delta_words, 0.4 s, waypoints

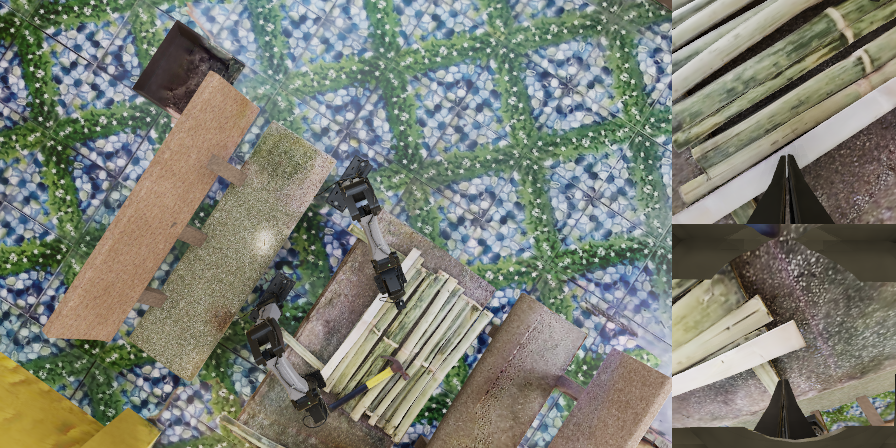R -125 1936 -548, 0 100 -2, -90 -1 -43, 1. L 169 1944 -229, 19 86 -47, -93 0 -38, 3. Camera 2012, -2 100 0, 100 2 0

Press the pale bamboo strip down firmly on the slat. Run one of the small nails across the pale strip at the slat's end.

R right 0 tipaway 0 close 1 L left 7 down 8 away 1 cw 1 close 1
